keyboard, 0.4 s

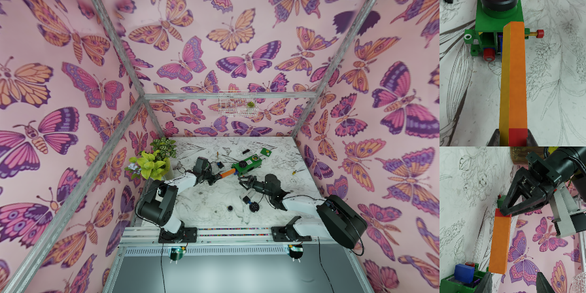R 121 747 367, -84 27 46, -24 -96 13, 40. L -4 797 422, 70 65 29, 43 -6 -90, 21. Camera 889, 0 76 65, 100 0 0

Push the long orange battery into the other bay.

L> d1 f16 w14 i1 q2 j2 x21
